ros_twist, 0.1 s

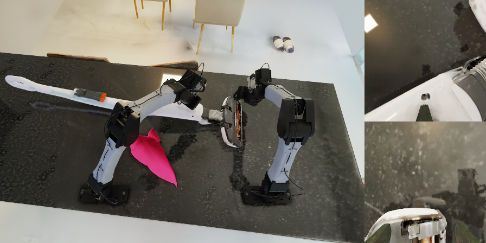R 474 -284 63, 41 33 -85, -11 -91 -40, 70. L 413 -36 113, 38 -34 -86, -68 -74 -1, 0. Camera -198 28 989, 50 -1 -87, 0 -100 1

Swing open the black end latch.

right_twist: {linear: {x: 0.050, y: -0.042, z: 0.052}, angular: {x: 0.02, y: -0.09, z: 0.01}}
right_gripper: {position: 0.070}
left_twist: {linear: {x: 0.000, y: 0.000, z: 0.000}, angular: {x: 0.00, y: 0.00, z: 0.00}}
left_gripper: {position: 0.000}
